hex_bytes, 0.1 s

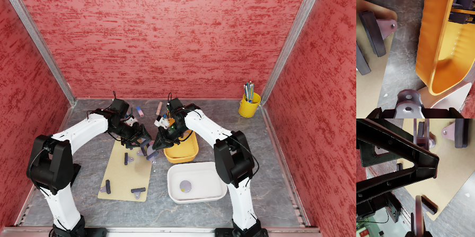R -90 736 446, -70 67 -24, 64 74 22, 6. L -149 764 494, 61 79 7, 76 -60 24, 58. Camera 888, 0 77 63, 100 0 0

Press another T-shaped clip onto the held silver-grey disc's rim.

8048017FF800800800FFF7EE7FD7FD80E7FE80ACED
